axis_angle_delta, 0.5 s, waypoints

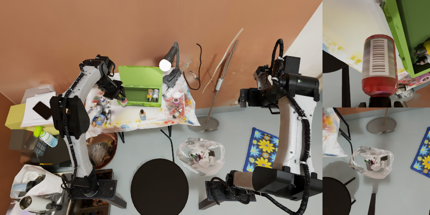R 274 -361 312, 47 -1 -88, -4 -100 -1, 94. L 416 207 149, 6 -37 -93, 88 -42 23, 26. Camera -136 -17 855, 57 2 -82, 2 -100 -2

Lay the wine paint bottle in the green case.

right position: 0.0 0.0 0.0
left position: 3.7 -3.5 0.0; rotation: 0.52 -0.55 -0.66 41.6; gripper: 1.5
